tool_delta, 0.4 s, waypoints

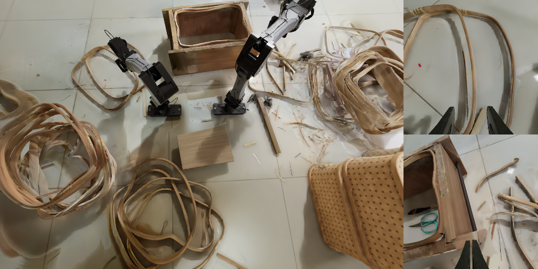R 368 626 755, -12 71 69, 96 26 -9, 5. L -412 750 640, -44 71 55, 78 -1 63, 40. Camera 898, 2 96 28, 100 -2 0

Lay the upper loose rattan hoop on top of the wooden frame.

R500500500500500500499 L477505621504500496494
